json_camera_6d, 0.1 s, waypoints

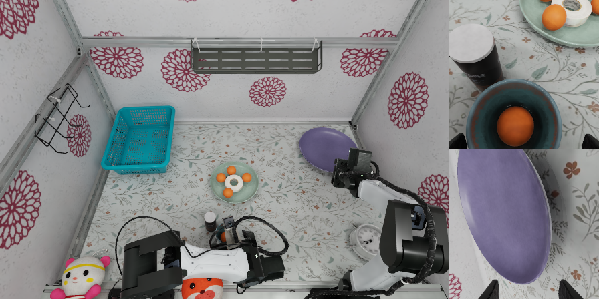R 432 75 950, 12 -12 99, -11 99 13, 48. L 18 288 807, -19 -19 96, 96 -26 14, 91. Camera 880, 0 -63 -78
{"right": {"position": [0.432, 0.075, 0.950], "rotation": [0.987, 0.123, -0.103, -0.109, 0.985, 0.133], "gripper": 0.048}, "left": {"position": [0.018, 0.288, 0.807], "rotation": [-0.220, -0.948, -0.228, 0.957, -0.255, 0.140], "gripper": 0.091}}

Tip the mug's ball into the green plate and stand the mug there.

{"right": {"position": [0.432, 0.075, 0.950], "rotation": [0.988, 0.122, -0.097, -0.108, 0.984, 0.139], "gripper": 0.046}, "left": {"position": [0.006, 0.289, 0.837], "rotation": [-0.170, -0.957, -0.236, 0.959, -0.215, 0.182], "gripper": 0.091}}
